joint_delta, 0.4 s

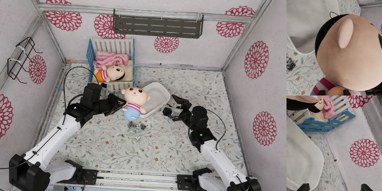R joints 17 63 34 15 -17 -60, 337 -149 228, 80 56 -22, 47 -35 81, 56. L joints -22 73 61 -27 29 -62, 306 85 237, 45 -70 -55, 18 -54 82, 20. Camera -95 -17 975, 52 1 -85, 5 -100 2

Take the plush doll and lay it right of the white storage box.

R562490616290451310499 L494495525514490491480
